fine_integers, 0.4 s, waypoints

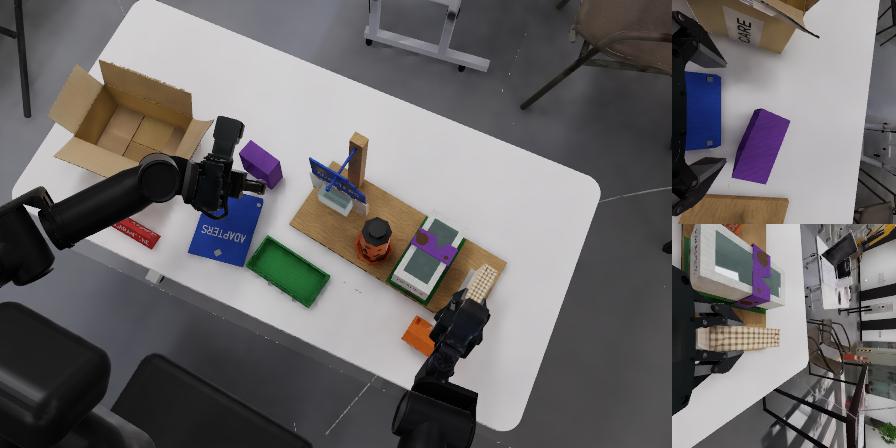R 527 -426 99, 84 -4 -54, -5 -100 0, 31. L 535 122 54, 41 10 -91, 25 -97 0, 106. Camera 188 -314 1340, 27 15 -95, 49 -87 0
52743,-42590,9915,27367,-642,14952,3055,53463,12240,5427,-29918,-3730,-6624,10591

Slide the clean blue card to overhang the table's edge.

52596,-42555,9970,27305,-702,14954,8226,53963,12614,2298,-29911,-3770,-6627,6508
